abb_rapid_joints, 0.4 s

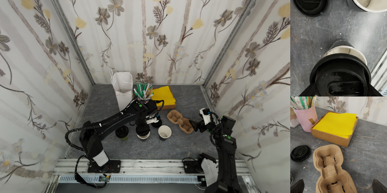R joints -26 42 32 -30 -49 -32, 253 -285 191, 78 45 -43, 50 -87 -1, 93. L joints -50 94 85 -77 3 19, 195 63 162, 2 -7 -100, -94 -34 1, 70. Camera -128 56 883, 63 -1 -78, 0 -100 1
T_ROB_R: MoveAbsJ [-25.8,42.3,31.6,-29.7,-48.5,-32.3], vmax, fine, tool0;
T_ROB_R: g_MoveTo 93.0;
T_ROB_L: MoveAbsJ [-50.3,94.2,85.5,-76.8,2.8,19.1], vmax, fine, tool0;
T_ROB_L: g_MoveTo 69.9;

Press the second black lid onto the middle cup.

T_ROB_R: g_MoveTo 93.4;
T_ROB_L: MoveAbsJ [-51.2,94.4,83.6,-75.2,3.0,18.4], vmax, fine, tool0;
T_ROB_L: g_MoveTo 67.4;
